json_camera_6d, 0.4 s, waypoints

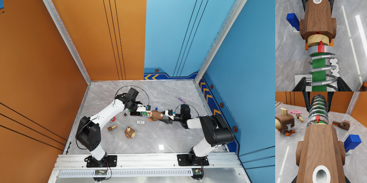R 177 193 870, -96 -1 29, 15 -87 47, 52. L 31 154 830, 56 46 69, -17 88 -45, 47. Camera 892, -2 -63 -78
{"right": {"position": [0.177, 0.193, 0.870], "rotation": [-0.249, -0.492, -0.834, 0.152, -0.870, 0.468], "gripper": 0.052}, "left": {"position": [0.031, 0.154, 0.830], "rotation": [0.815, -0.134, -0.564, -0.167, 0.877, -0.450], "gripper": 0.047}}

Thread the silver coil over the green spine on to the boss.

{"right": {"position": [0.176, 0.193, 0.870], "rotation": [-0.241, -0.487, -0.839, 0.139, -0.873, 0.467], "gripper": 0.012}, "left": {"position": [0.032, 0.149, 0.830], "rotation": [0.813, -0.131, -0.568, -0.160, 0.887, -0.433], "gripper": 0.003}}
